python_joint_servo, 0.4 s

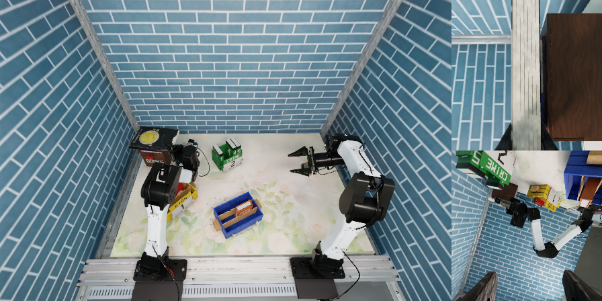R joints -12 108 93 -92 -69 52, 341 -224 255, 12 93 -35, -94 0 -34, 64. L joints -14 126 66 59 -67 89, 513 342 157, 60 80 0, 1 -1 -100, 20. Camera -130 60 895, 65 -1 -76, -1 -100 1
right.servo_j([-0.217, 1.878, 1.628, -1.599, -1.204, 0.915])
right.gripper.move(0.064)
left.servo_j([-0.236, 2.200, 1.157, 1.025, -1.167, 1.549])
left.gripper.move(0.020)

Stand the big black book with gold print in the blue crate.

left.servo_j([-0.233, 2.129, 1.174, 0.937, -1.147, 1.549])
left.gripper.move(0.000)
